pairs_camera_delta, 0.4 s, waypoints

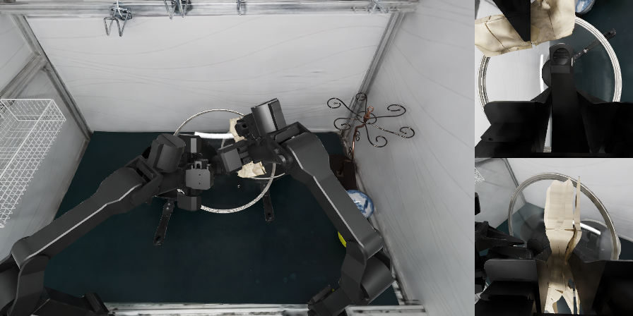R 14 -26 717, -42 -6 90, 85 -36 37, 16. L -85 26 736, 51 -14 85, -2 98 17, 24. Camera 890, 0 -65 -76

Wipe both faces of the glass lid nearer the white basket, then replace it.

R: position x=-13 y=-23 z=-4 rotation rx=-0.4 ry=+1.6 rz=-2.4 grip=-16 | L: position x=+1 y=+2 z=+1 rotation rx=+0.3 ry=+0.2 rz=+0.0 grip=-24
